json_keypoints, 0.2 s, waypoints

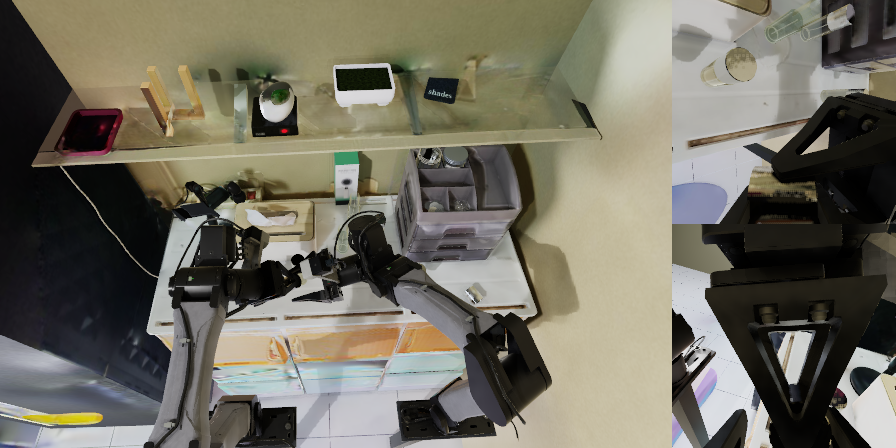R 237 100 181, -15 96 -22, 96 19 21, 54. L 239 116 188, 32 -61 -73, -2 -77 64, 37. Camera -86 33 903, 55 -3 -84, -5 -100 0
{"right": {"points": [255.0, -15.6, 208.0, 201.9, 92.9, 173.8, 272.5, 107.2, 189.2]}, "left": {"points": [201.4, 189.3, 275.6, 238.9, 94.3, 206.4, 240.1, 138.2, 170.2]}}

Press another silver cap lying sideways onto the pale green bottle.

{"right": {"points": [257.6, -11.1, 209.7, 208.8, 98.7, 176.5, 273.3, 111.5, 193.2]}, "left": {"points": [201.4, 189.3, 275.6, 239.3, 108.5, 194.7, 239.7, 124.0, 181.9]}}
